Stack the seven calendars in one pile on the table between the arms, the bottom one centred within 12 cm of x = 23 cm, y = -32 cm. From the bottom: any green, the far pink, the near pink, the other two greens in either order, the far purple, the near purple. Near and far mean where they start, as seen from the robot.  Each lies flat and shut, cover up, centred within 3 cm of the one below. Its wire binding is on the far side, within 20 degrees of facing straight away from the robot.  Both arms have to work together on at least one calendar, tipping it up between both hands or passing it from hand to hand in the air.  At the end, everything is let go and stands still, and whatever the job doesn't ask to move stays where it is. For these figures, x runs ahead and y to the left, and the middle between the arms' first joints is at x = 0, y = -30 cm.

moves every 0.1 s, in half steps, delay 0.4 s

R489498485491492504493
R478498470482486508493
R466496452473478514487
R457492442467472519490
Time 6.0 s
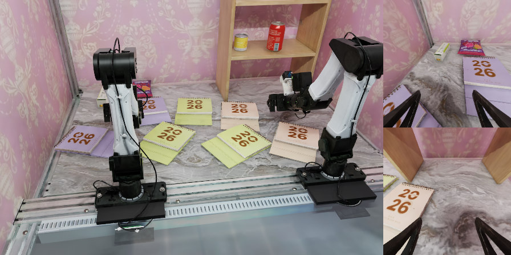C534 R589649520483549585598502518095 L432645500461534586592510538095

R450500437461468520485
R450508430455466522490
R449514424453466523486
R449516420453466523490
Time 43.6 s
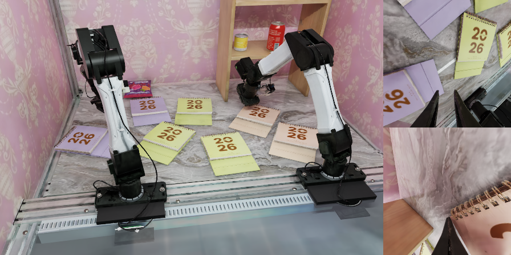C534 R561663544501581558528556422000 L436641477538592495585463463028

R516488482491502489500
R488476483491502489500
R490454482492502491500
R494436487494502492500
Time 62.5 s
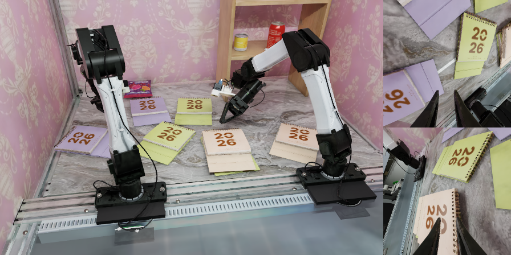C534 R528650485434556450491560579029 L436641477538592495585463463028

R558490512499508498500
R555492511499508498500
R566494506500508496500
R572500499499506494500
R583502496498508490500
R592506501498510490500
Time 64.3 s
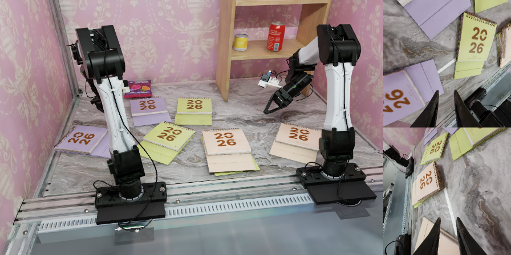C534 R572648498426561472515556582029 L436641477538592495585463463028

R562526492487502495500
R550526489488500497500
R537526486486500498500
R523522483486498498500
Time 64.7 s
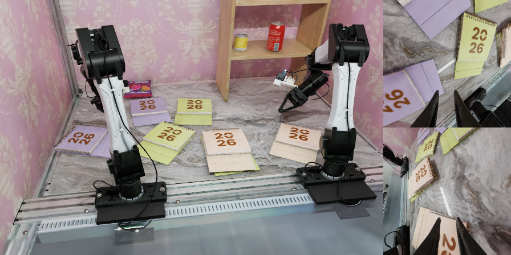C534 R587648501426564479523553582029 L436641477538592495585463463028

R517520484487498499500
R515520485487498499500
R518520486485500500500
R518520486485500500500
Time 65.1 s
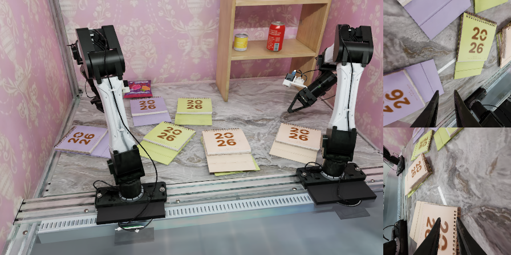C534 R595649502427565482526552581029 L436641477538592495585463463028

R518520486485500500500
R515520485485500500500
R512520484485500500500
R507520482485498500500
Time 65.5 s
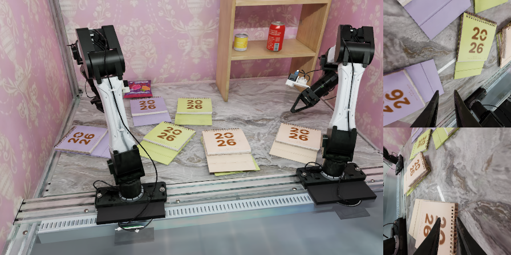C534 R598650503427566483528551581029 L436641477538592495585463463028

R503518481485498500500
R499518483485498500500
R498518481486498502500
R496518482486498502500
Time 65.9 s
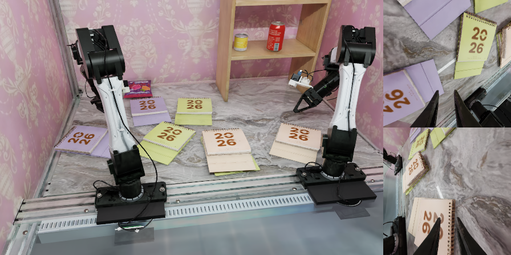C534 R601650504427567484529551581029 L436641477538592495585463463028

R496518482486498502500
R498516486487498501500
R499508487491498500500
R499502492
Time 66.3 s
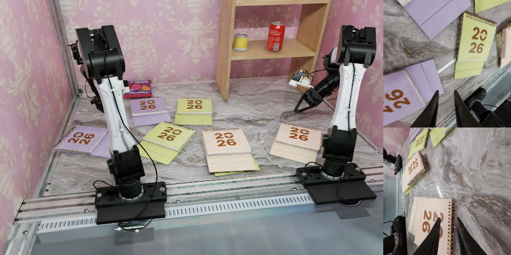C534 R601650504427567484529551581029 L436641477538592495585463463028

R498500496
hold
hold
hold
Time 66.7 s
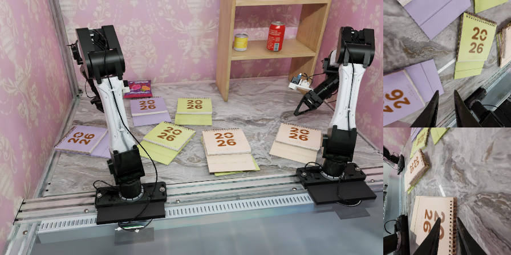C534 R601652502427565480528556578029 L436641477538592495585463463028

R503498492500504500500
R507496486500506500500
R509494481500508500500
R513490485504510500500
R513484494508508499500
R508490503510506498500
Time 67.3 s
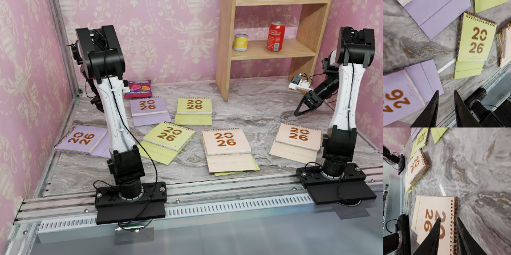C534 R601652501427565479528557577029 L436641477538592495585463463028

R505498507510504498500
R502504505510502498500
R503502507510502498500
R504498509510502498500
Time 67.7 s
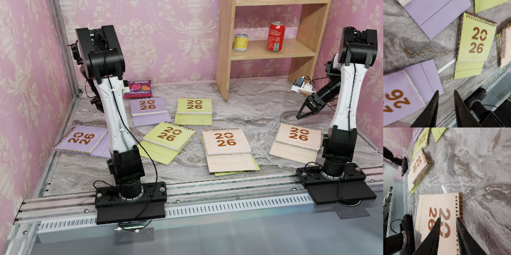C534 R602653497426563479530560574029 L436641477538592495585463463028

R503496507508502499500
R503496507508502499500
R503496507508502499500
R503496507508502499500
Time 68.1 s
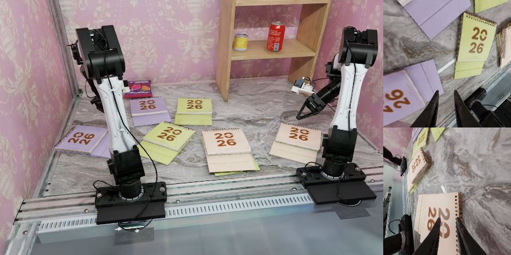C534 R602654497426564480530559575029 L436641477538592495585463463028

R502494505508502499500
R502494505505502498500
R501492506
R500496504
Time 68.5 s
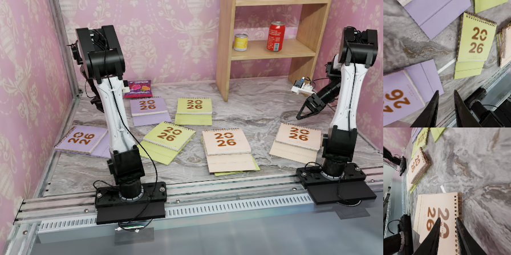C534 R602654497426564480530559575029 L436641477538592495585463463028

hold
hold
hold
R499518503
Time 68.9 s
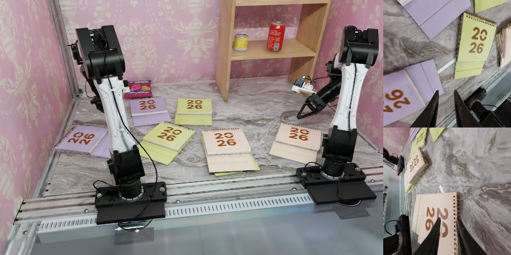C534 R603653498427565482531556577029 L436641477538592495585463463028

R500536504
R500546504
R497552499
R497554497495502502500
R496552495496502500500
R496546495497502497500
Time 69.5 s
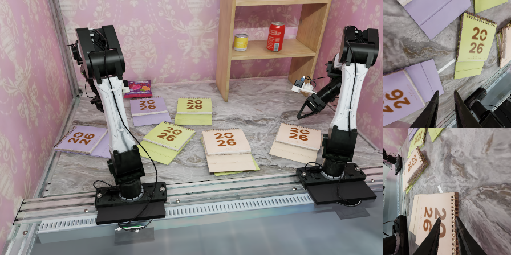C534 R603654499427567484532554578029 L436641477538592495585463463028

R495542493496500495500
R493538490496500495500
R494536485495500493500
R495534483495498493500
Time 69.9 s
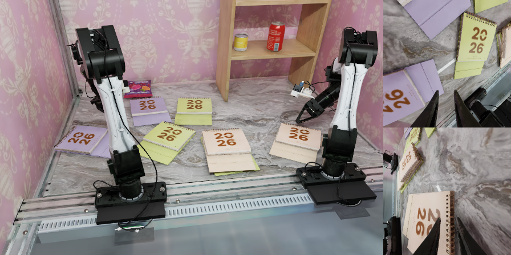C534 R603660499427567485533553578029 L436641477538592495585463463028

R495530485497498493500
R497530488497496493500
R499530487496494491500
R500528489496494491491
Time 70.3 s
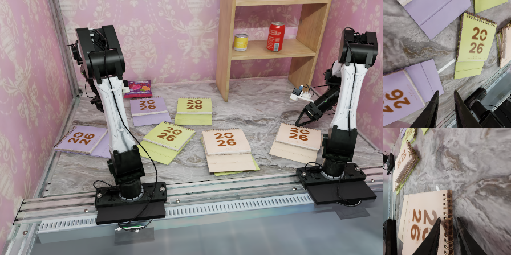C534 R603663498428568487535553577029 L436641477538592495585463463028

R500528489496494491491
R499528487494494492495
R501524487495492493500
R500524489495492493500
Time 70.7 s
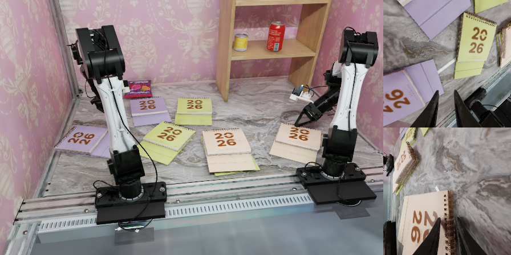C534 R602663498427568488536553577028 L436641477538592495585463463028

R500522489495494493500
R501522488496494495480
R501522488496494495480
R503524492499492494485
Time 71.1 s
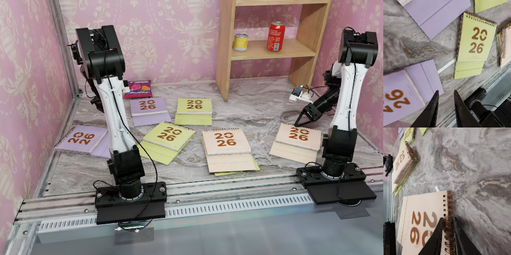C534 R602663498428568488537553577021 L436641477538592495585463463028

R503524492499492494486
R503524492499492494486
R503524492499492494490
R503524492499492494490
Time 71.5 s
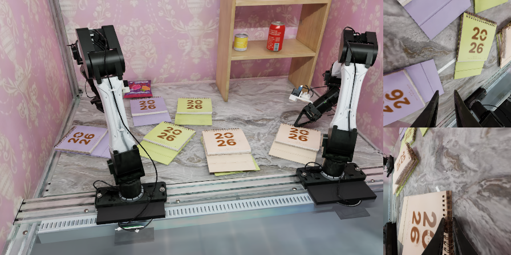C534 R602663498427568488537554576016 L436641477538592495585463463028

R503524492499492494490
R505510498498492496490
R507498501496492502490
R509488505498492505490
R510478509497494508490
R509478505497498508490
R505480502497498508490
R502482499497500508490
R501482497495502509490
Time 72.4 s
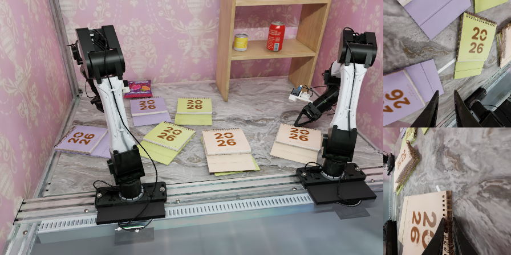C534 R602663498428568486535554577016 L436641477538592495585463463028

R501484497495502509490
R500484500495502509490
R499484498494504507490
R497484497494504507490
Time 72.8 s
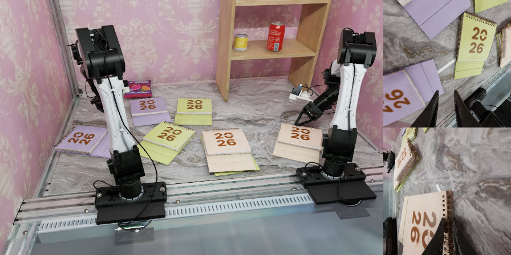C534 R603662499429568484533553578016 L436641477538592495585463463028

R495486493494504507490
R494488496496504506490
R493492499498504505490
R494492501497504503490
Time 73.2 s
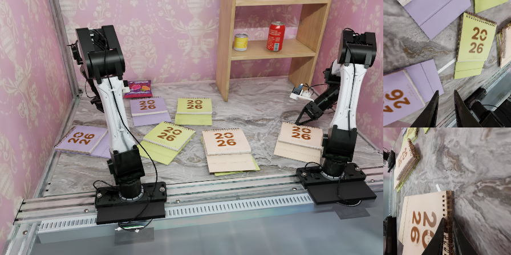C534 R604662499428568484532553578016 L436641477538592495585463463028

R494492501497504503490
R494494501
R496494502
R496496502
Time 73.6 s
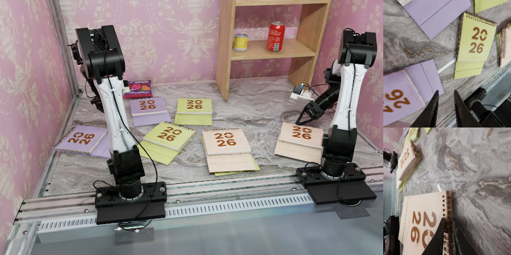C534 R604661498428567483532555578016 L436641477538592495585463463028

hold
hold
hold
hold
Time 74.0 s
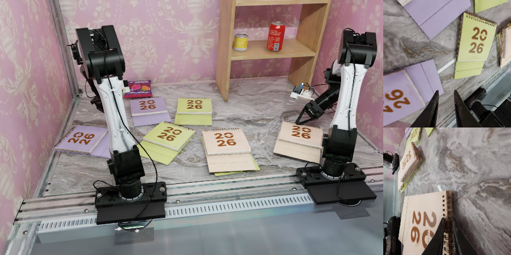C534 R603661498426566483532556577016 L436641477538592495585463463028

hold
R498470501
R496440500
R477406497502498499490
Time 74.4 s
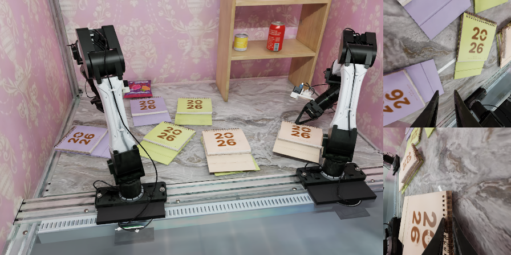C534 R603661498426565483532556576016 L436641477538592495585463463028

R459382496
R432402489503492501490
R415432481499488503490
R416464478495488502490
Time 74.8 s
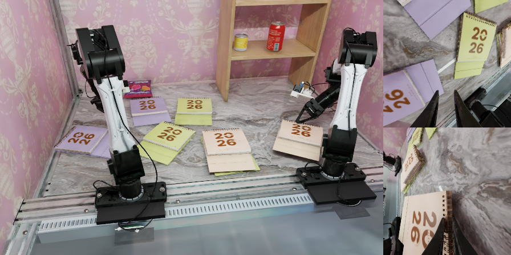C534 R603659498426565483532557575016 L436641477538592495585463463028

R416482478496488502490
R416490478498488501490
R417492484503488501490
R414494492506488499490
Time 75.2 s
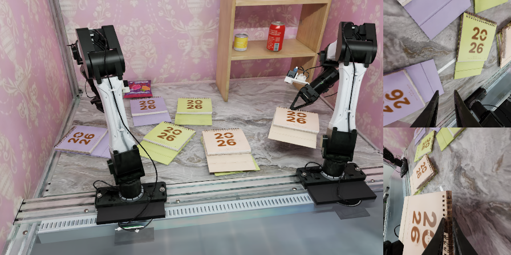C534 R593643498428566480528555579016 L436641477538592495585463463028

R412496495507488501490
R415496496507490501490
R414496494508490503490
R413494497510490502490
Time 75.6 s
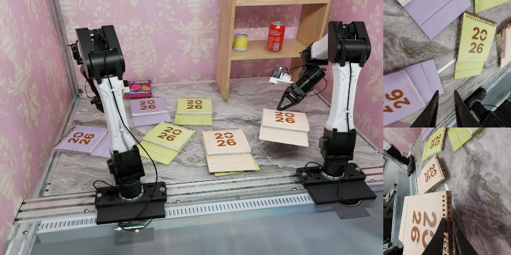C534 R579642493430565470521559578015 L436641477538592495585463463028

R411492497511490504490
R410492500511488506490
R408490504511488506490
R408488510512490508490
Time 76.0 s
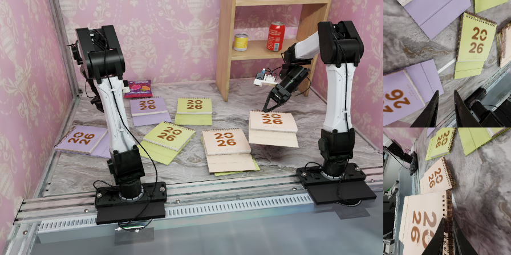C534 R567642490433565464515559579015 L436641477538592495585463463028

R404492510512490508490
R403500508508488508490
R405504507507488506490
R402504506505488507490
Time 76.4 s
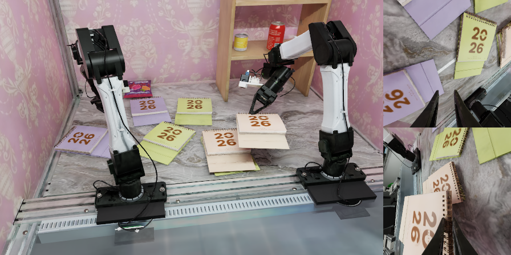C534 R552641485438566457508559580015 L436641477538592495585463463028

R401502504506488508490
R423500510506492508490
R432502510506494508490
R436502508506494508490
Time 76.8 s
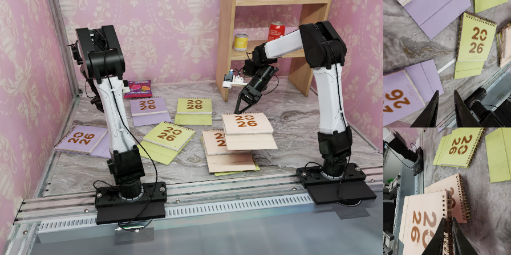C534 R539640483442567453501558581015 L436641477538592495585463463028

R448514512506496508490
R462528512506496508490
R477540512506498508490
R481546517507500510490
